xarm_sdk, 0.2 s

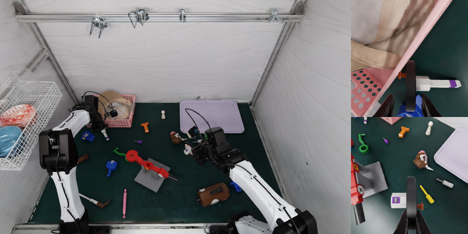R 292 -148 188, 55 44 -71, 64 -77 2, 12. L 517 356 74, 41 13 -90, -75 -52 -41, 36. Camera -125 -61 900, 65 -1 -76, -1 -100 0
right.set_servo_cartesian([291.5, -147.5, 187.9, 178.6, -44.8, 40.7])
right.set_gripper_position(111)
left.set_servo_cartesian([516.9, 356.4, 73.5, -155.5, -6.3, -58.4])
left.set_gripper_position(335)

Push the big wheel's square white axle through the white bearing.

right.set_servo_cartesian([291.8, -147.8, 187.9, 178.5, -44.9, 40.7])
right.set_gripper_position(0)
left.set_servo_cartesian([518.0, 358.3, 63.2, -156.5, -5.7, -58.3])
left.set_gripper_position(0)
